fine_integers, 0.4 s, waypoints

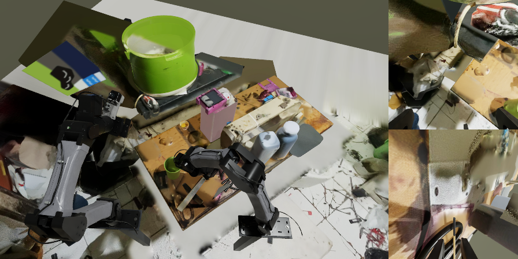R 249 -125 46, 44 -60 -67, 44 -51 74, 19. L 293 278 308, 68 -14 -72, -28 -96 -8, 92. Camera -190 -31 993, 55 3 -83, 5 -100 0
24934,-12530,4575,21834,7780,2941,1941,29298,27760,30795,28530,-4578,11558,9164

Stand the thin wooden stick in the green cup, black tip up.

26277,-13832,2938,21777,7875,3061,1802,29280,27750,30814,28524,-4583,11568,9184
